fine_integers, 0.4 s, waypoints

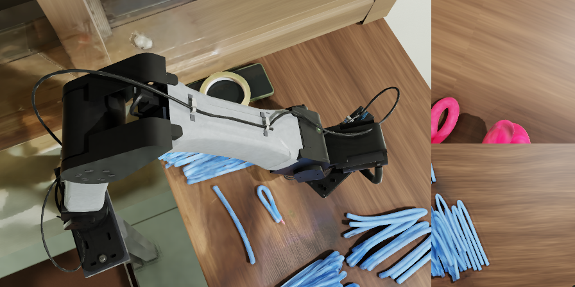R 280 -272 313, 48 -3 -88, -3 -100 1, 92. L 412 136 44, 38 10 -92, 33 -94 4, 29. Camera 154 4 758, 13 32 -94, 92 -38 0
28018,-27189,31274,30220,-471,7782,9220,41150,13635,4393,-30032,-5210,-6208,2866

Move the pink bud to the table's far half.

28024,-27187,31287,30217,-472,7791,9220,48886,16154,4201,-30064,-4741,-5973,0
